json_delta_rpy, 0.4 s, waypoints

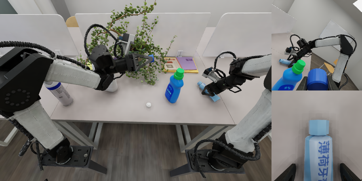R 370 -417 15, 34 21 -91, 52 -85 0, 71. L 305 -37 281, 9 -98 19, -80 4 59, 30. Camera -86 2 548, 64 3 -77, 3 -100 -1

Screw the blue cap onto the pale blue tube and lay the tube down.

{"right": {"position": {"x": 5.1, "y": 1.0, "z": 1.3}, "rotation": {"roll": 0.1, "pitch": -0.9, "yaw": -0.3}}, "left": {"position": {"x": -0.6, "y": 0.0, "z": 0.4}, "rotation": {"roll": -0.1, "pitch": 0.0, "yaw": 0.5}, "grip": 0.25}}
